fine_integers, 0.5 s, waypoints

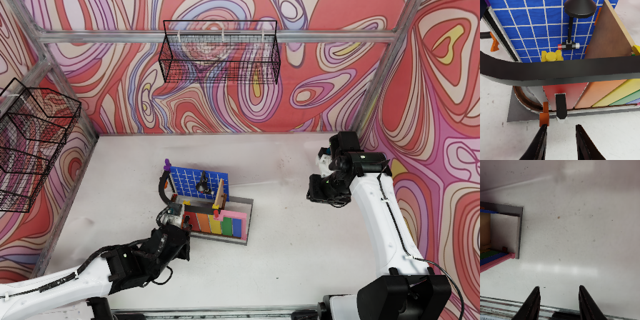R 281 -277 220, 29 18 -94, -2 -98 -19, 36. L 229 106 133, 77 -19 -60, -24 -97 0, 27. Camera -120 -59 872, 64 -1 -77, -1 -100 0
28056,-27693,22001,-29224,717,-4267,3551,22917,10601,13267,26979,-3352,13425,2677

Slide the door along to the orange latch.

28048,-27697,22011,-29223,708,-4253,3636,24527,10176,12058,27001,-3415,13317,2034
